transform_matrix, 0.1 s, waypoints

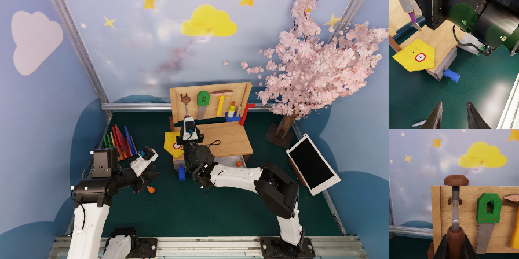R 385 88 333, 96 13 26, 13 -99 0, 19. L 199 203 269, 50 -65 -57, -79 -61 0, 31. Camera -124 68 897, 63 -1 -77, -1 -100 1
right matrix: -0.258 0.134 0.957 0.385 -0.038 -0.991 0.129 0.088 0.965 -0.003 0.261 0.333; gripper: 0.019
left matrix: 0.348 -0.793 0.500 0.199 -0.455 -0.609 -0.649 0.203 0.820 -0.002 -0.573 0.269; gripper: 0.031

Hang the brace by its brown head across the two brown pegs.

right matrix: -0.250 0.142 0.958 0.391 -0.038 -0.990 0.137 0.088 0.967 -0.002 0.253 0.333; gripper: 0.000
left matrix: 0.347 -0.789 0.507 0.199 -0.456 -0.614 -0.645 0.203 0.820 -0.007 -0.573 0.269; gripper: 0.032
